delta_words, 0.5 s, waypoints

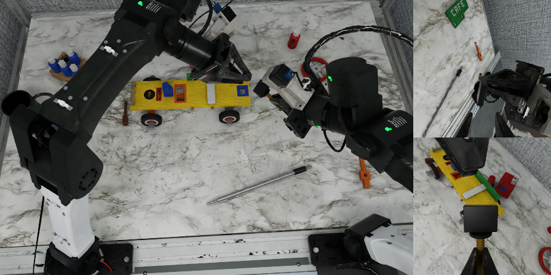R 139 580 321, -57 61 55, 57 -20 80, 7. L 65 534 349, 83 53 -17, 49 -84 -25, 24. Camera 790, -1 93 38, 100 1 0

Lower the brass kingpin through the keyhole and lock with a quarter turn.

R left 1 up 4 away 1 tipaway 0 close 7 L right 0 tipaway 0 open 1
